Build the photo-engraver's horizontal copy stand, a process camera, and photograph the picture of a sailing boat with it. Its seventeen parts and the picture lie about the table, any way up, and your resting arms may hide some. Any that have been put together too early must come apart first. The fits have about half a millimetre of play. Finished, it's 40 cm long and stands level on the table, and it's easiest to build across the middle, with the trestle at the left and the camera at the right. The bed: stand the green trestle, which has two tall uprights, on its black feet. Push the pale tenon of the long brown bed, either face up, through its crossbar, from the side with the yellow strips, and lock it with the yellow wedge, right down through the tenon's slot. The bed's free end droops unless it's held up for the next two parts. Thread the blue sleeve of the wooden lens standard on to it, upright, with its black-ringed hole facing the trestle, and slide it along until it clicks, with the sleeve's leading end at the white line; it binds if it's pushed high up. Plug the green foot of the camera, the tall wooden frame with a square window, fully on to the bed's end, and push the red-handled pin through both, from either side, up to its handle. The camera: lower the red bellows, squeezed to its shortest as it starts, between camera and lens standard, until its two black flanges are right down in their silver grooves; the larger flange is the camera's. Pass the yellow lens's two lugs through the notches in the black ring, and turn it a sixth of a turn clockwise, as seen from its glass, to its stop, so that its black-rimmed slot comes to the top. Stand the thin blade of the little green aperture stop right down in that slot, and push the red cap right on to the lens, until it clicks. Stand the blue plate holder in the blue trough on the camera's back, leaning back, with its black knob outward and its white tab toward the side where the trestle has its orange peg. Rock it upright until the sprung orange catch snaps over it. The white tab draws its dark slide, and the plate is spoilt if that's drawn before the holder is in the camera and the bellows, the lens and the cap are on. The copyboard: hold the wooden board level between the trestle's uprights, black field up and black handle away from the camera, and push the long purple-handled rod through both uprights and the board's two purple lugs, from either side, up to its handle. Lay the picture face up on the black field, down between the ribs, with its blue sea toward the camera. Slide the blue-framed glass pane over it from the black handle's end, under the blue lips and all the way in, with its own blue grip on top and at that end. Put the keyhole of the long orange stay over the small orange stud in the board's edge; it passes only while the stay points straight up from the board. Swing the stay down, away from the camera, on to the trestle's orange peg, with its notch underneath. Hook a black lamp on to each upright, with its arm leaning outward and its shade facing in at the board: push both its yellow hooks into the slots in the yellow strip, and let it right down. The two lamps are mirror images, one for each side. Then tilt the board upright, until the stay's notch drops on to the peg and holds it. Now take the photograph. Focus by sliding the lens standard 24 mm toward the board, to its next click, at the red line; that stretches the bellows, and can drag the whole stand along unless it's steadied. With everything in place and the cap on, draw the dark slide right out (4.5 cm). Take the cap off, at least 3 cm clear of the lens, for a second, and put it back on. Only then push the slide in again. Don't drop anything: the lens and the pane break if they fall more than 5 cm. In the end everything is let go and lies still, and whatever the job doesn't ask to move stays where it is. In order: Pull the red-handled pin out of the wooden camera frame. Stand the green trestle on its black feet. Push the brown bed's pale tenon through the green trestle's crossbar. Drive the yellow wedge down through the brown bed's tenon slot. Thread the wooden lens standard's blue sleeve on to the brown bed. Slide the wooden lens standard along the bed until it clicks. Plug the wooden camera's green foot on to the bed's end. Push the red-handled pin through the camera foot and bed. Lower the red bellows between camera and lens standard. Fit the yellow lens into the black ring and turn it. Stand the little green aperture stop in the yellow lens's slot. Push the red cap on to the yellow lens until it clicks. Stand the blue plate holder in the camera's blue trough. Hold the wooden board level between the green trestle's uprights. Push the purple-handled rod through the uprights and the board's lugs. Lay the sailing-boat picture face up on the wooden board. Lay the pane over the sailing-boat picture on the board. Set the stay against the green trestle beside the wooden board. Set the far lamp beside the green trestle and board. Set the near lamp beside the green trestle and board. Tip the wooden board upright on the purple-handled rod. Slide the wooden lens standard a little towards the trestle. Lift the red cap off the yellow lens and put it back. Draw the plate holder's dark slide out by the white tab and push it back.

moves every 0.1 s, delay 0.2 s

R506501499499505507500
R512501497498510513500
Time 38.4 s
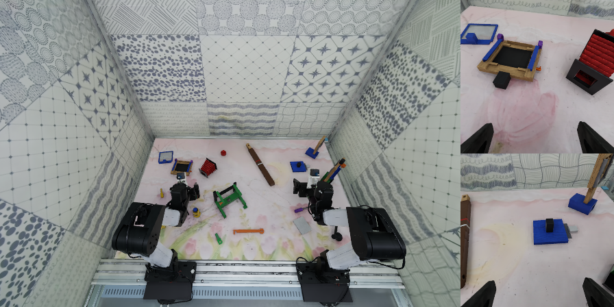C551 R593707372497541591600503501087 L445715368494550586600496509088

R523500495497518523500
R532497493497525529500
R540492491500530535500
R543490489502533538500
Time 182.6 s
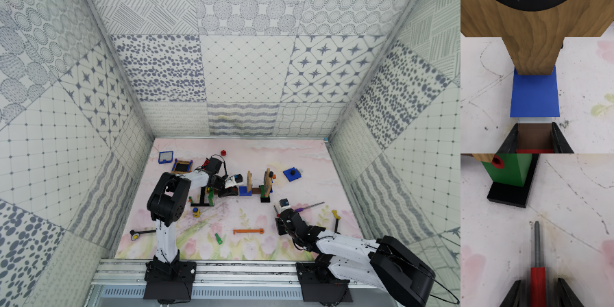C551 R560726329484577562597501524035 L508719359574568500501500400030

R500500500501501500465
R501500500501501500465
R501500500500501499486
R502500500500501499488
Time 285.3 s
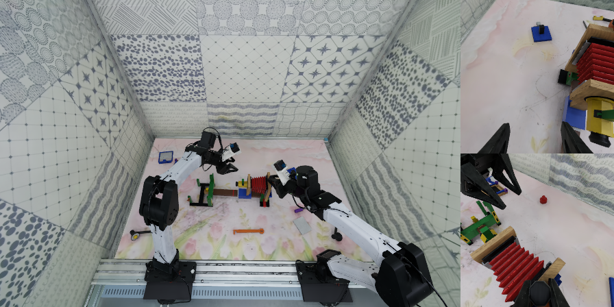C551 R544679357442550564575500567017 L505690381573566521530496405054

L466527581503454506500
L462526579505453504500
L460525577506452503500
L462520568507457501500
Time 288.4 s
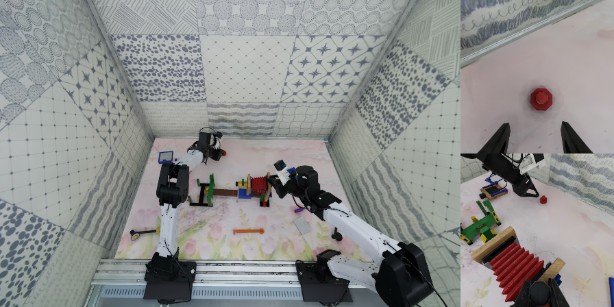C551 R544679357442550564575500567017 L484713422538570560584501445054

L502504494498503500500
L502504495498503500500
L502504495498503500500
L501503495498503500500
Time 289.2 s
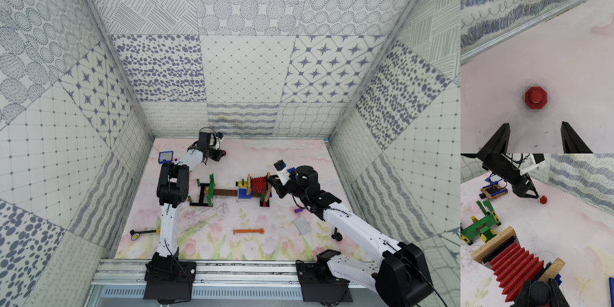C551 R544679357442550564575500567017 L485714420541571558581500442054

hold
L504508507
L508515512
L508515511
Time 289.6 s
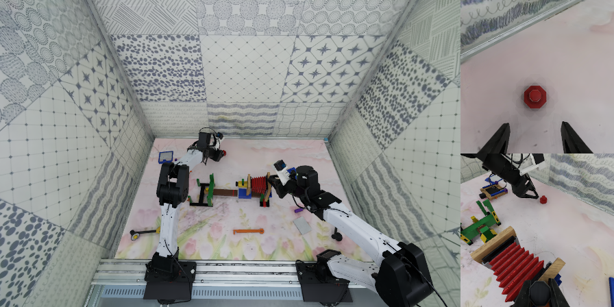C551 R544679357442550564575500567017 L485714421541571557581500442054

L509515510
L510509510
L511504513
L510503509
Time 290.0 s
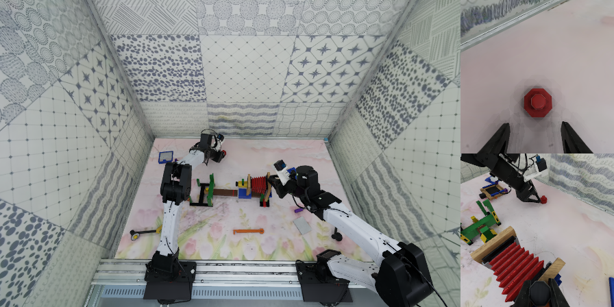C551 R544679357442550564575500567017 L486721424541572556581499442054

L510504507
L510503506
L511503507
L510503506
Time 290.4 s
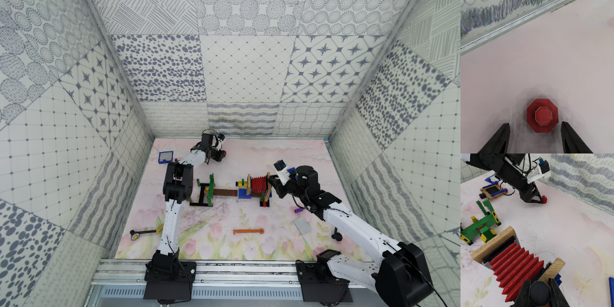C551 R544679357442550564575500567017 L487723427541571557581500441054

L510504505
L509504504
L508502502
L506500501
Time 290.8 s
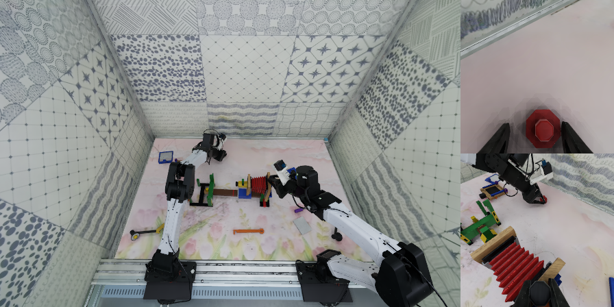C551 R544679357442550564575500567017 L488724429542571557581500441054

L506499500
L506499500
L506499500
L506499500
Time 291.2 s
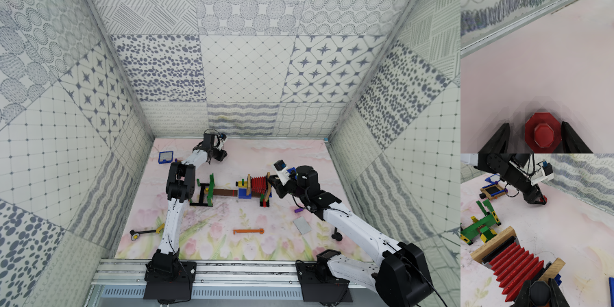C551 R544679357442550564575500567017 L489725429542571557581500441054

L505499500
L502499501
hold
L498500501
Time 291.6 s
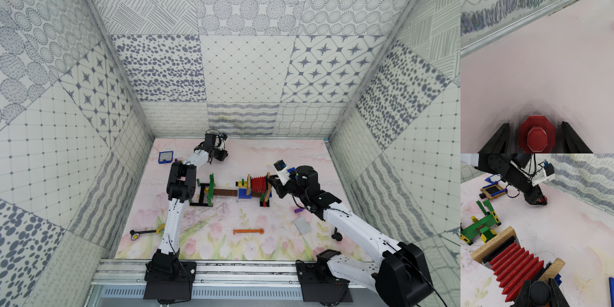C551 R544679357442550564575500567017 L490724429541571557581500441054

hold
hold
L499501500500500500460
L499501500500500500460
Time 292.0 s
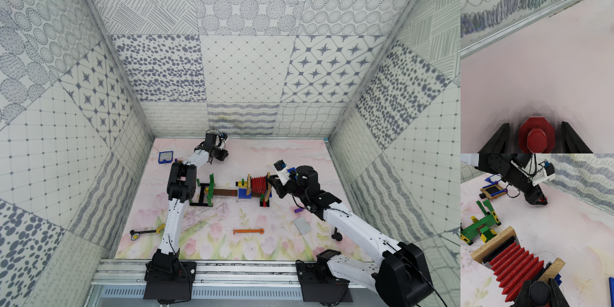C551 R544679357442550564575500567017 L490724429541571558581500442054

L499501500500500500465
L499501500500500500469
L500501500500500500469
L500501499500501500469
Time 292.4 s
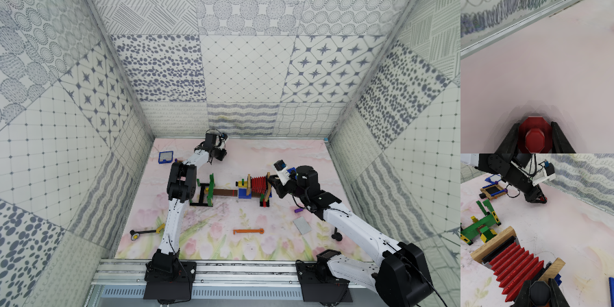C551 R544679357442550564575500567017 L490724429541571558581500442032

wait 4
L501491499499499498490
L501482499498498497490
L507459500500491488490
L512436502501485479490
L519413497503480468490
L527391494507477459490
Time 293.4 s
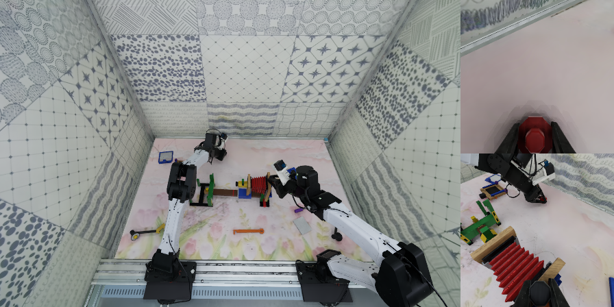C551 R544679357442550564575500567017 L490724428541571557585493448032

L531381487507477454490
L531381483507479451490
L526392474504482449490
L521403467501484448490
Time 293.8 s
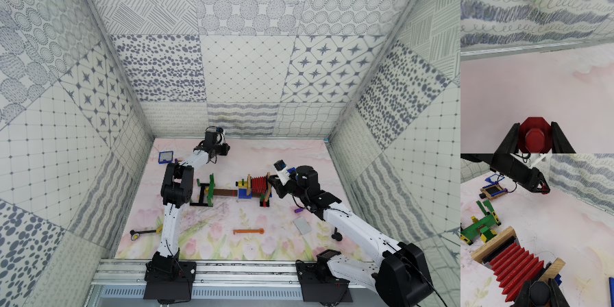C551 R544679357442550564575500567017 L498700423549555568587462468032

L516432455494487449490
L514453446489490450490
L510473437485493453490
L507482434483494456490
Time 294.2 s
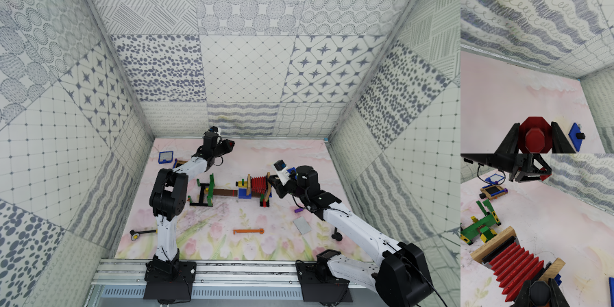C551 R544679357442550564575500567017 L503686409558538572566426487032

L504483433483495458490
L502481433484496460490
L499481433485496462490
L496483434485496464490
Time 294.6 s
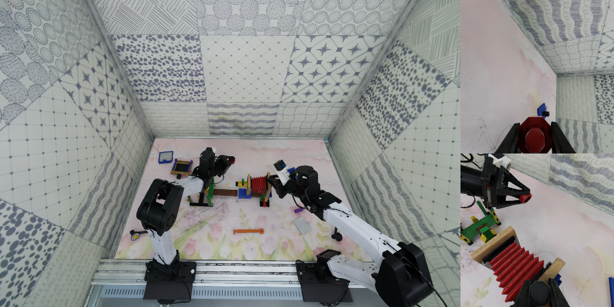C551 R544679357442550564575500567017 L503693385565535567536408514032

L497490441486497470490
L499492449488497475490
L505487466494499483490
L508485477498500488490
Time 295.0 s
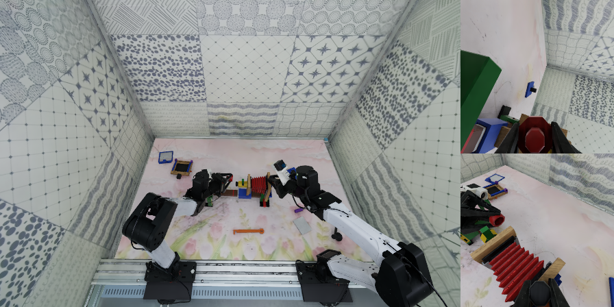C551 R544679357442550564575500567017 L500697364570531564510407534032

L506483491501500493490
L502483497503499495490
L500483500504498496490
L500483500504498497490
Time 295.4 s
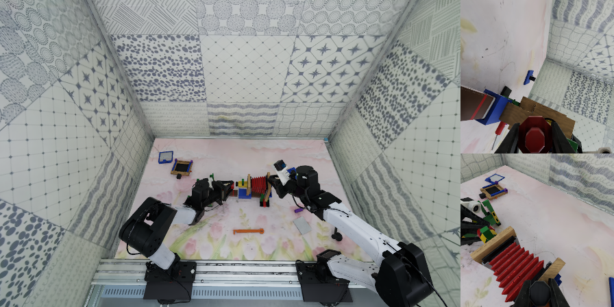C551 R544679357442550564575500567017 L503697359573530561504408540032

L500484500504498497490
L499484500504499497490
L499487500504499498490
L499493500
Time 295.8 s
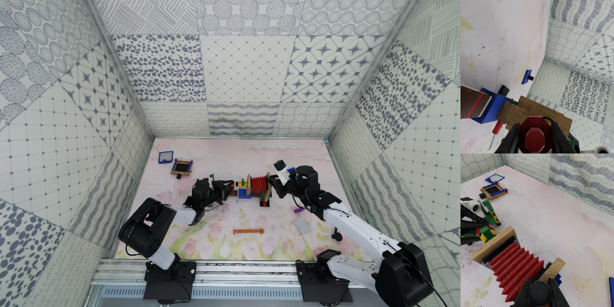C551 R544679357442550564575500567017 L503695359573527562502408538032

L499498500
hold
hold
hold
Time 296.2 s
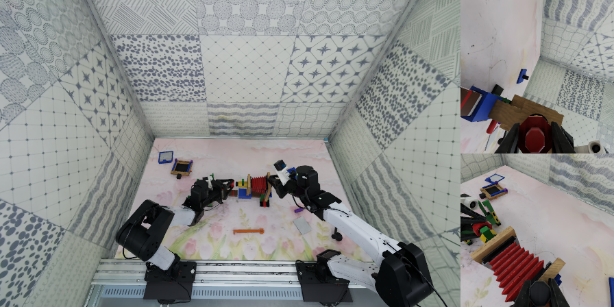C551 R544679357442550564575500567017 L503693359573525563501407536032

R500500500 L501500499
R500501499
L502499498
L502499499
L502499499
L502500499
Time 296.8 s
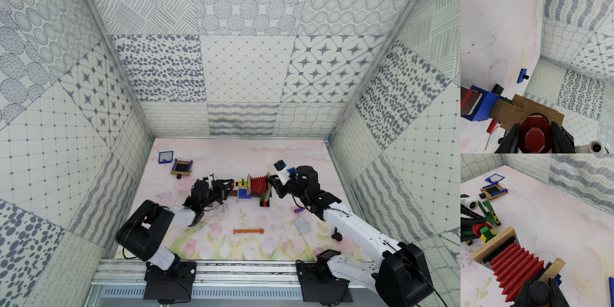C551 R544679357442550564575500567017 L503693358574525563501407536032

hold
L502500500
L502500501
L503500501
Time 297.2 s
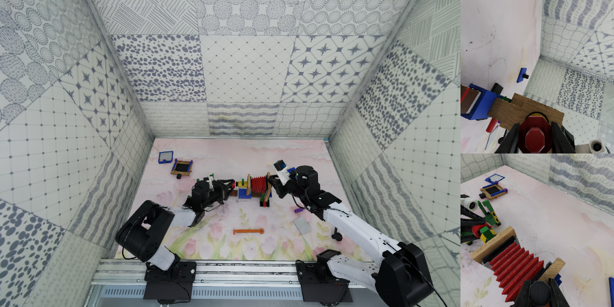C551 R544679357442550565575500567017 L504693358574525563501407536032

L503500501
L503500502
L504500502
L505500502
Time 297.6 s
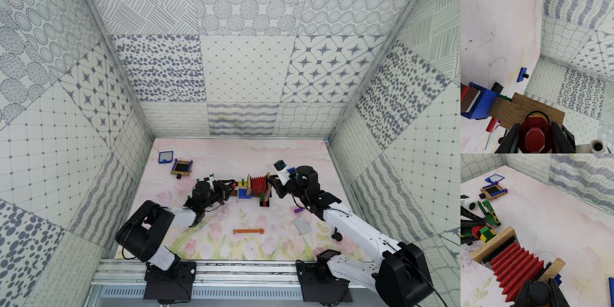C551 R544679357442550565575500567017 L504693357574525563501407536032

L505500502
L504500503
L503500503
L503500503
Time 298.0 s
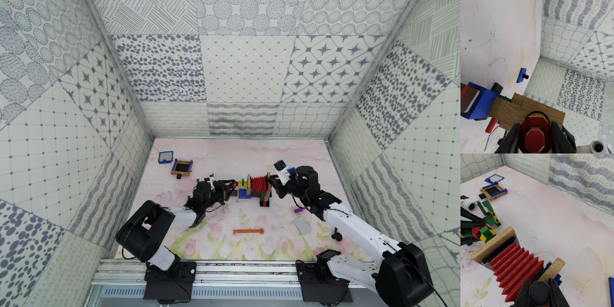C551 R544679357442550565575500566017 L505693357573525564501407536032

L503500503
L503500503
L503500503
L502501502
L501502501
L501502500
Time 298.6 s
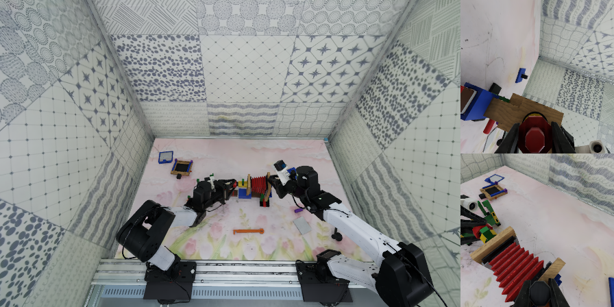C551 R544679357442550565575500566017 L505693358573525564501406535032

hold
hold
hold
hold
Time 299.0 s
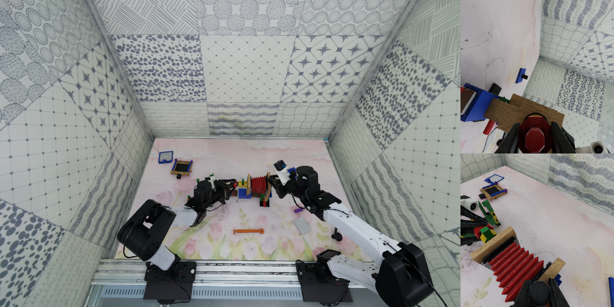C551 R544679357442550565575500566017 L506693358573525564501407536032

hold
L501501500
L502500500
L502500500
L503500499
L503500499
L504500499
L504500500
L504500500
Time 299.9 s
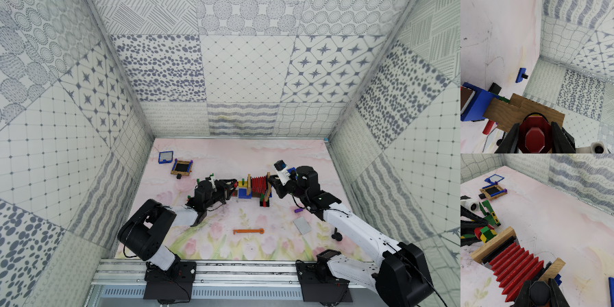C551 R544679357442550565575500566017 L506693358573525564501407536032

L502500500
hold
hold
hold
